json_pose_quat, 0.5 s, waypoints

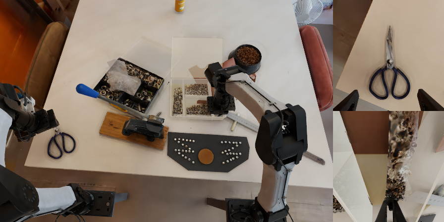R 367 -186 24, -11 -15 -98, 2 -99 15, 10. L 244 476 92, 11 8 -99, 49 -87 -1, 85. Camera 58 25 779, 38 1 -93, 5 -100 1
{"right": {"position": [0.367, -0.186, 0.024], "rotation": [0.074, 0.996, 0.007, -0.057], "gripper": 0.010}, "left": {"position": [0.244, 0.476, 0.092], "rotation": [0.024, -0.965, -0.254, -0.063], "gripper": 0.085}}

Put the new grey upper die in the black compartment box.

{"right": {"position": [0.395, -0.170, 0.099], "rotation": [0.069, 0.996, 0.012, -0.056], "gripper": 0.006}}
